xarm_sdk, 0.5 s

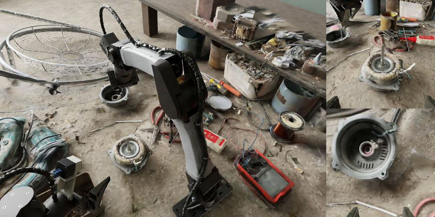R 482 -218 146, 42 -9 -91, -22 -98 -1, 47. L 193 22 171, 45 -85 -27, -88 -47 -1, 93. Camera -117 3 702, 55 -38 -74, -57 -82 0
right.set_servo_cartesian([481.9, -218.1, 146.1, -179.6, -25.1, -12.9])
right.set_gripper_position(433)
left.set_servo_cartesian([192.9, 21.6, 170.9, -177.7, -74.4, -64.3])
left.set_gripper_position(850)

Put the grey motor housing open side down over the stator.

right.set_servo_cartesian([536.8, -250.5, 81.2, -180.5, -21.0, -20.3])
right.set_gripper_position(437)
left.set_servo_cartesian([211.0, 3.5, 196.9, -215.9, -71.3, -26.8])
